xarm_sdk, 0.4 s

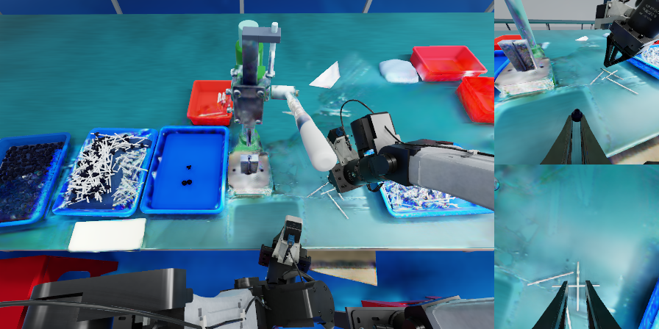R 332 -233 39, 34 12 -93, 34 -94 1, 25. L 198 -94 39, 91 -25 -32, -25 -97 4, 13. Camera 51 1 580, 51 0 -86, 0 -100 0
right.set_servo_cartesian([332.2, -233.0, 38.8, 179.6, -21.3, 20.1])
right.set_gripper_position(233)
left.set_servo_cartesian([197.5, -93.6, 38.9, 173.3, -71.0, -8.3])
left.set_gripper_position(115)

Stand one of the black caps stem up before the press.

right.set_servo_cartesian([330.1, -237.3, 22.3, 180.4, -19.0, 19.7])
right.set_gripper_position(150)
left.set_servo_cartesian([196.9, -90.6, 25.5, 179.9, -70.1, -14.6])
left.set_gripper_position(0)
